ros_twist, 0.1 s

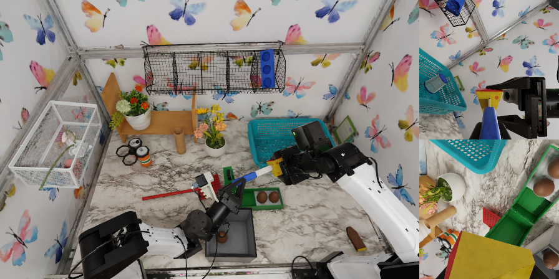R 281 -157 260, 47 31 -82, -77 -31 -56, 57. L 230 -34 257, 72 -64 26, -51 -23 83, 14. Camera -132 63 886, 65 -1 -76, -2 -100 -1

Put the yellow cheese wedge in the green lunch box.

right_twist: {linear: {x: 0.011, y: -0.023, z: -0.001}, angular: {x: -0.05, y: 0.03, z: 0.00}}
right_gripper: {position: 0.052}
left_twist: {linear: {x: 0.000, y: 0.000, z: 0.000}, angular: {x: 0.00, y: 0.00, z: 0.00}}
left_gripper: {position: 0.000}
